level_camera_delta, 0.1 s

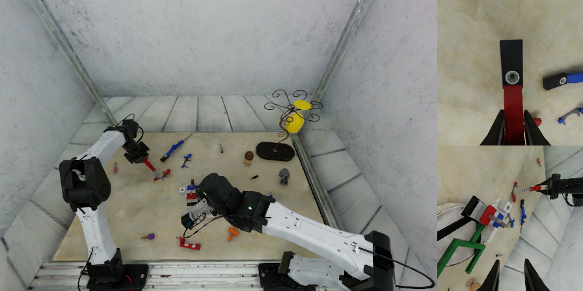R -61 555 273, -55 63 55, -49 -78 39, 28. L -378 707 523, 5 98 20, 68 -18 71, 18. Camera 792, 0 75 66, 100 0 0

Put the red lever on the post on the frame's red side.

R467474525531485481501 L572460449489475475482
